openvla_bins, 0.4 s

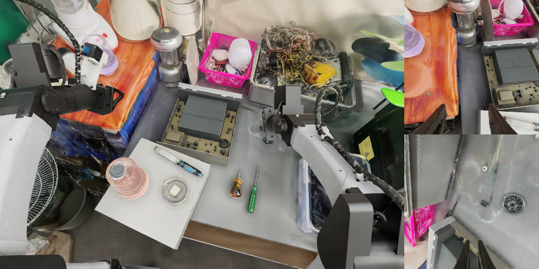R 228 -42 703, 7 -10 99, 12 99 9, 11. L -242 -111 549, 26 -28 92, 94 30 -17, 51. Camera 699, 1 -51 -86

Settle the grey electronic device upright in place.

141 147 68 116 131 84 32 128 128 128 128 128 128 142
